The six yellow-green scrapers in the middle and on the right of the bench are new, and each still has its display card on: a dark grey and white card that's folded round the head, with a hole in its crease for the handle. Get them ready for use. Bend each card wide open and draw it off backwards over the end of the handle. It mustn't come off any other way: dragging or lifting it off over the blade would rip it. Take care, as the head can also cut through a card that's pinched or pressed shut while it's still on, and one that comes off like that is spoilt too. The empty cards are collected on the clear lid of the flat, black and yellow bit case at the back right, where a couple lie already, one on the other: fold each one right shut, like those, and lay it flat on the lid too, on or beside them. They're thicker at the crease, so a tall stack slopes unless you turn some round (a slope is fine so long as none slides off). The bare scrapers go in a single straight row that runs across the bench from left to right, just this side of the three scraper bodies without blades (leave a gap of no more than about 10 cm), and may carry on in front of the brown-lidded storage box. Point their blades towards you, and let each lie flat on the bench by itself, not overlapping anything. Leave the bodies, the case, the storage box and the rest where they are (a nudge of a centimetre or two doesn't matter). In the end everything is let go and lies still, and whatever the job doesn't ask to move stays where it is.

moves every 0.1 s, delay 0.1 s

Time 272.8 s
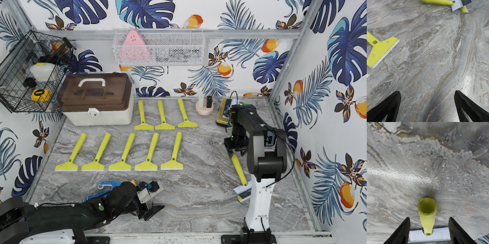C552 R554711366508597479597498523054 L471708318571558539548500412077

R500518493495500501500
R500518492495500501500
R500516491494500501500
R500514492494500501500
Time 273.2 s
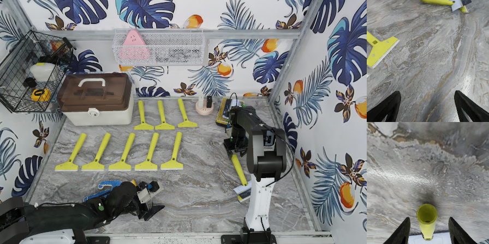C552 R554714367507598479597497523054 L471708318571558539548500412077

R500512492494500501500
R500510491495500501500
R500509491495500501500
R500509491494500501500
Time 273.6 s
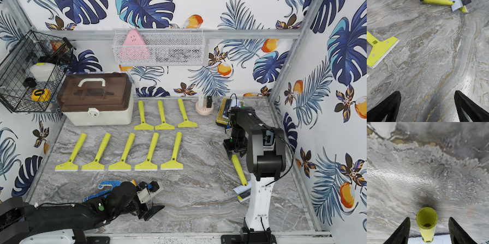C552 R554714367507597479597497523054 L471708318571558539548500412078

R500508491494500501500
R500508491495500501500
R500508491495500501500
R500508491495500501500
R500508491494500501500
R500507491494500501500
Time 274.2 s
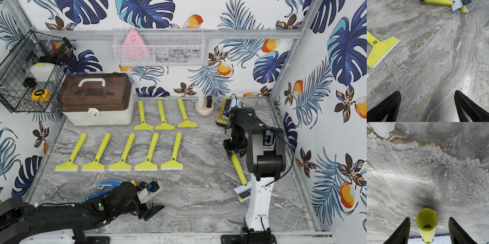C552 R554715367507598479597497523054 L471708318571558539548500412077

R500507491495500501500
R500506492495500501500
R500506492495500501500
R500505492495500501500
R499505492495500501500
R499505492495500501500
R499505492495500501500
R499505492495500501500
R499505492495500501500
R499505493495500501500
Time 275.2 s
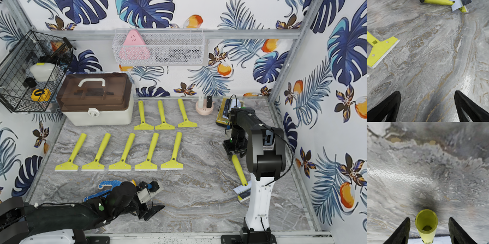C552 R554716367507597478597498523054 L471708318571558539548500412078

R500503494496500501500
R500501496
R500499498
R500499499
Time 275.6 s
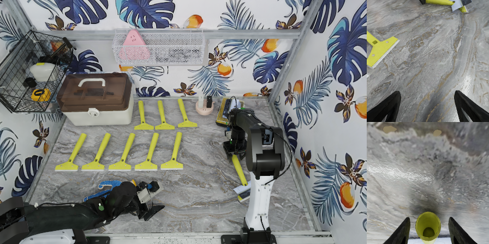C552 R554717365507597475597499522054 L471708318571558539548500412078

hold
R500499499500499500460
R500498499500499500460
R500499499500499500464
R500499499500499500475
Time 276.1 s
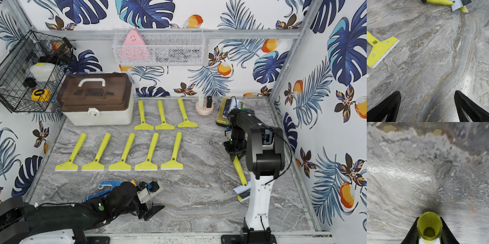C552 R554717365506596475597499522027 L471708318571558539548500412078

R500499499500499500474
R500499499500499500474
hold
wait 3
R501496498
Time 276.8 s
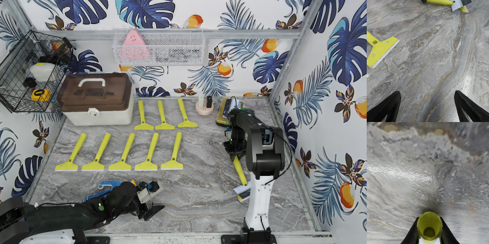C552 R554717365506596474597500523027 L471708318571558539548500412078

R501493498
R502479493
R503466489
R503449483501502500490
R503438480502503500490
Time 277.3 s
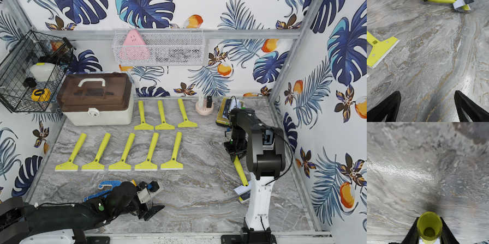C552 R554712362506596473597500523027 L471708318571558539548500412078

R498440481502510500490
R493446483502516499490
R487459486502523499490
R484468487502528499490
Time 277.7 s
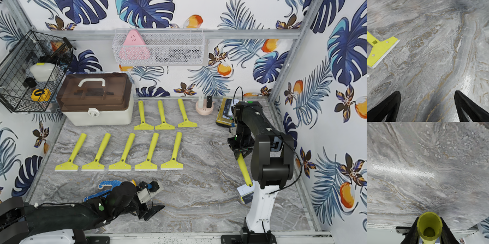C552 R554699358505596474599500516027 L471708318571558539548500412078

R481475488502530500490
R479478489503531500490
R478482489503532499490
R478485488503532499490
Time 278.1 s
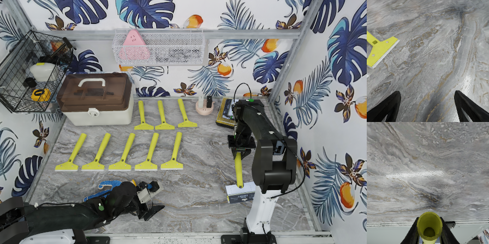C552 R549694354498597475599499487027 L471708318571558539548500412078

R479488488503532499490
R479490490503533500490
R479491493505533500490
R479492496506533499490
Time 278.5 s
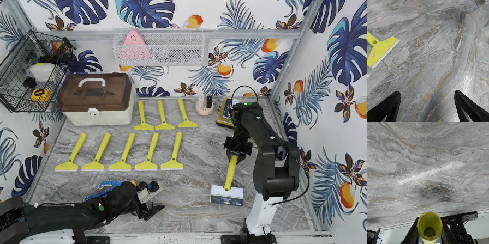C552 R544693349493596474593497463027 L471708318571558539548500412078

R478493497506533499490
R478493498506533499490
R479495498506533500490
R479496498506533500490
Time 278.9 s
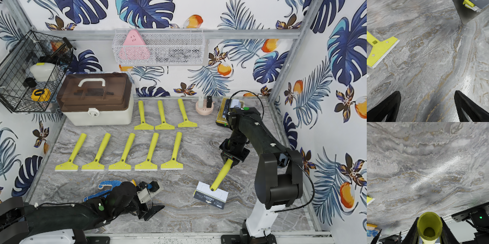C552 R538693345488597479576495436027 L471708318571558539548500412078

R479497499507533500490
R479498500507533500490
R479501501507533500490
R479504501507534500490
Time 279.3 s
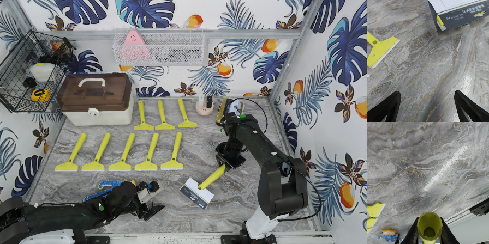C552 R534694342486598484558495419027 L471708318571558539548500412078

R481512503507531500490
R482519505507527501490
R486526509507520502490
R488527513507514502490
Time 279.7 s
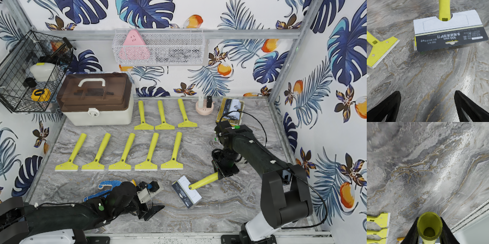C552 R529701338485598488536494407027 L471708318571558539548500412078

R489523516508509502490
R489519517508506502490
R490517515506504502490
R492515513505503502490
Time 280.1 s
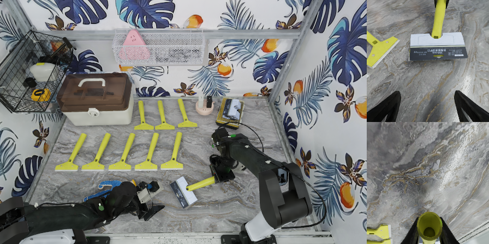C552 R528709338483598492529497404027 L471708318571558539548500412078

R493512512505502502490
R493510510504502501490
R493508510504502501490
R493508509503502501490
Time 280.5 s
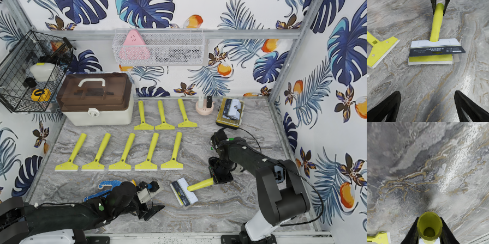C552 R527713339483598493529498404027 L471708318571558539548500412078

R493508508503502501490
R494508507503502501490
R495506507503502500490
R497504506502502499490
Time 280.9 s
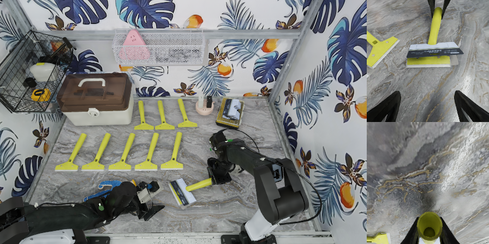C552 R525715339480598494529499404027 L471708318571558539548500412078

R499503506502502498490
R499503506502502498490
R499503506502502498490
R499503506502502498490
R500503506502502498490
R500503506502502498490
R501502506502502498490
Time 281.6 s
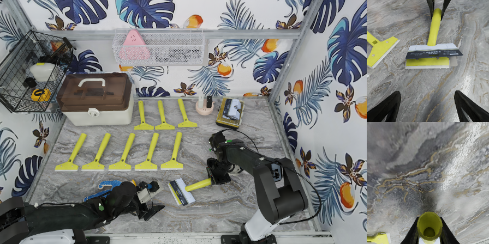C552 R525715339480598494529500404027 L471708318571558539548500412078

R501502506502502498490
R501502506502502498490
R501502506502502498490
R501502506502502498490
R501502506502502498490
R501501505502502498490
R501501505502502498490
R502501505502501498490
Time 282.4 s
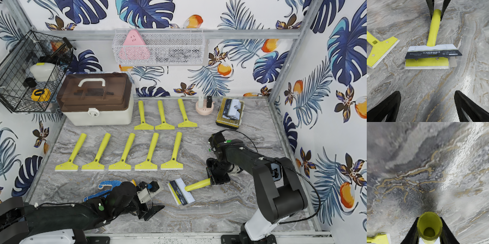C552 R524716339480598494528500404027 L471708318571558539548500412078

R503501505
R503501505
R503500505
R503500504 L506504501
R502500503 L512508502500499500500
R502500502 L523515504499497501500
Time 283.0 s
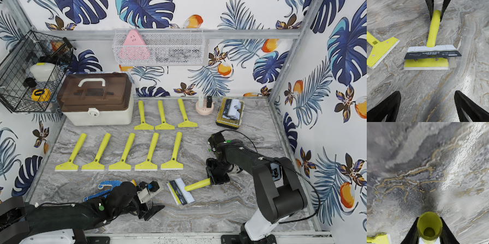C552 R524716339480598494528500404027 L472709318571558539548500412078

R502500500 L531516507500496500500
R502500500 L536507514502495497500
R502500500 L535498519503494494500
R503500500 L532492520503495494500
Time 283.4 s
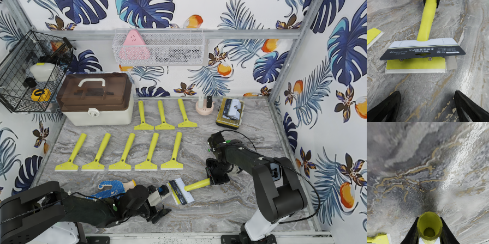C552 R524716339480598494528500404027 L478717318568563537548500412078

R503500500 L529491518503496495500
R503500500 L524488515502497497500
R503499500 L519486512501497498500
R504499501 L517485511
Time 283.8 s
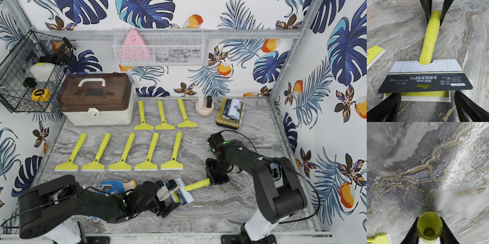C552 R523716339479598494527500404027 L487714324570558541550500413078

R504499500 L517487510
R504499501 L520490511
R504499500 L522494512
R504499501 L523502513498499503500
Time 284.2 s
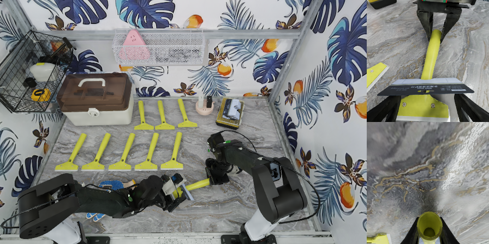C552 R523716339479598494527500404027 L493708327571556542550500414078

R504499500 L523509513498499504500
R504499500 L521511512498499504500
R504499501 L518511511498499503500
R504499501 L509511507497499505500
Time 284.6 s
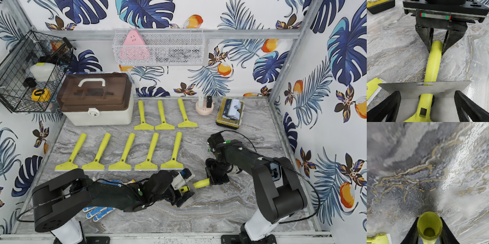C552 R523716339479598494527500404027 L501708332571557542551500414078

R504499500 L502511503496499508500
R504499500 L490513496493499514500
R504499500 L482515491490499520500
R504498500501500499490 L478520489488499522500
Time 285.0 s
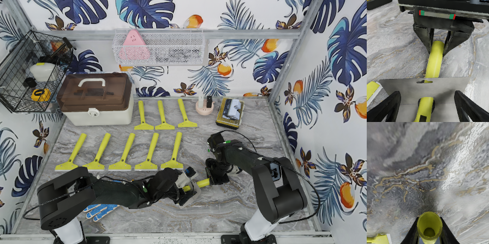C552 R523716339479598494527500404027 L501710332567563540550500414078

R504498500500499500490 L477519490488498522500
R503497500500499501490 L483524492489498520500
R503497500499499502490 L487529495490498518500
R502497500 L490526497493499514500
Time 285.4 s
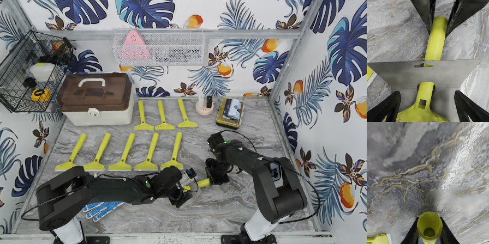C552 R523716339479598494527500404027 L498713330555576533550501414078

R499497499 L491527497494499511500
R497497498 L492522497495499509500
R494497497 L495517498497499506500
R492497497 L496517498497499506500
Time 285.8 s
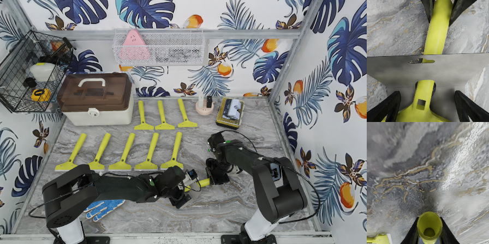C552 R524716339479598494527500404027 L497717330551581530550501414078

R488497496 L495515498499503502500
R485497495 L496514499500506499500
R487497496 L496514498500507499500
R489497496 L496512496500509498500
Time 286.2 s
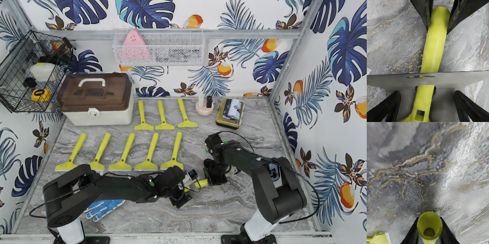C552 R521716338480598494527500404027 L498717330553579530549501413078

R488497496 L496510496501511496500
R486497496499498502490 L497509496502513495500
R486497496499498503490 L498508496501512495500
R488496496499498503490 L500507496501512495500
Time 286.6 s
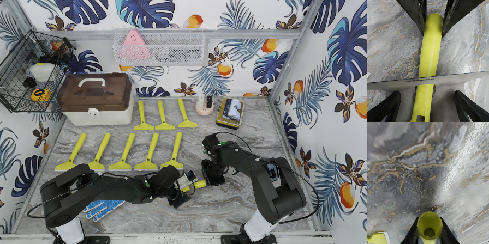C552 R520716338480598494527500404027 L497717330560575528542500409078

R488496496499498503490 L501505497502512494500
R489496497499498503490 L502505497501510496500
R490496497499497503490 L502506497500507497500
R491496497499497503490 L502506497500505499500
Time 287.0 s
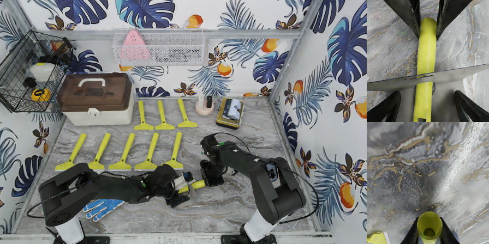C552 R519716338481598495526500403027 L496717330566571524534501406078

R491496497499497503490 L502506497499504499500
R491496497499497504490 L503506497499503500500
R491496497499497504490 L503506497499503500500
R491496497499497504490 L503506497499503500500
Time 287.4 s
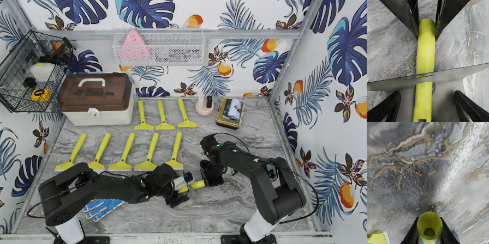C552 R518716338481598495526500403027 L496717330567571524533501406078

R492496497499497504490 L502506497
R492496497499497504490 L502506497
R492496497499497503490 L503506497
R493496498499497503490 L503506497
R493496498499497503490 L502506497
R493496498499497503490 L502506497499502500460
R493496498499498503490 L502506497499502500460
R493496498499498503490 L502507496498503500460
